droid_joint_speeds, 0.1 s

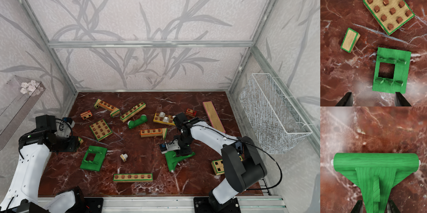R joints 27 91 58 -53 -14 -76, 228 -141 79, -6 25 -97, 97 24 1, 29. L joints 17 60 53 -60 7 16, 230 354 171, 42 0 -91, 0 -100 0, 49. Camera -130 -57 876, 64 0 -77, 0 -100 -1

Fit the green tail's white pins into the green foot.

[0.01, 0.05, -0.08, 0.15, 0.00, 0.02, 0.70, 0.00, 0.00, 0.00, 0.00, 0.00, 0.00, 0.47]
